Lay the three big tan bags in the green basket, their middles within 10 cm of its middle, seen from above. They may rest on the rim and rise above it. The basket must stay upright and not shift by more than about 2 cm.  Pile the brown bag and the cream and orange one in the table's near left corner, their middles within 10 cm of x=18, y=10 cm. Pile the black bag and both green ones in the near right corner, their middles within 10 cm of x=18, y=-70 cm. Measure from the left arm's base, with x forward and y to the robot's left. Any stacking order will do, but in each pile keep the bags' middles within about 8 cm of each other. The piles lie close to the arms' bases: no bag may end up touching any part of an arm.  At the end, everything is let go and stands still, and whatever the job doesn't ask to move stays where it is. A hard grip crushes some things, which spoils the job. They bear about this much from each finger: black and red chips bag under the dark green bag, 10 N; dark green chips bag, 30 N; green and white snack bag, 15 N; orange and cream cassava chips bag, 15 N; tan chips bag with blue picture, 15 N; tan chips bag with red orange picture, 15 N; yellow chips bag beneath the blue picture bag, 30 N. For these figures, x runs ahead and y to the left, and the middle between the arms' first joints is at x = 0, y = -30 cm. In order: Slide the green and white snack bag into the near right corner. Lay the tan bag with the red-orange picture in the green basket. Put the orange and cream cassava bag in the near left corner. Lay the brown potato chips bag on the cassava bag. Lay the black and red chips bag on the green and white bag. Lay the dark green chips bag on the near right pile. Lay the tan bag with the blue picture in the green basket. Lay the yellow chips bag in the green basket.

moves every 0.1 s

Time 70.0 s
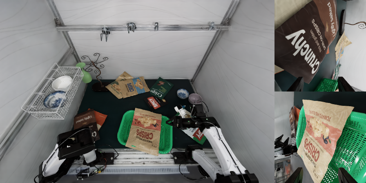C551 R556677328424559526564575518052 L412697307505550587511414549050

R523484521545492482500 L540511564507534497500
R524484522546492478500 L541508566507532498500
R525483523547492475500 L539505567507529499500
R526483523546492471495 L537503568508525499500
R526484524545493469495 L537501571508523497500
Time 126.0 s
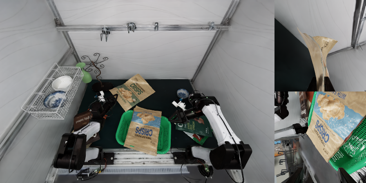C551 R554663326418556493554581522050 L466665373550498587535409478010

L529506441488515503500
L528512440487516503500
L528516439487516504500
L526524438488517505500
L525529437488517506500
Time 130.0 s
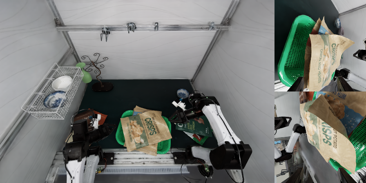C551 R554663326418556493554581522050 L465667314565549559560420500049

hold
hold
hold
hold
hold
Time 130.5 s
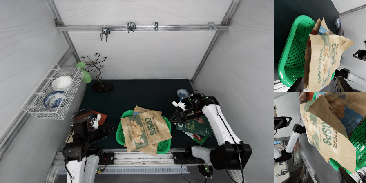C551 R554663326418556493554581522050 L465667314565549559560420500049

hold
hold
hold
hold
hold
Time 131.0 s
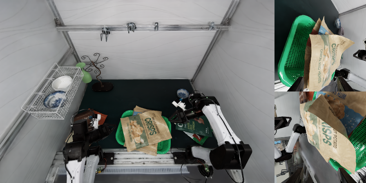C551 R554663326418556493554581522050 L465667314565549559560420500049

done
